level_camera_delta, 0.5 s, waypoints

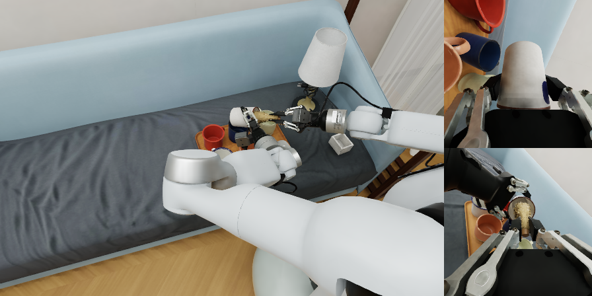R 173 739 614, -86 36 36, 13 -54 83, 18. L 84 781 657, -29 31 91, -32 -92 21, 75. Camera 974, 0 84 55, 100 0 0

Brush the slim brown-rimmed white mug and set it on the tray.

R444522525499497500482 L500500500500500500459
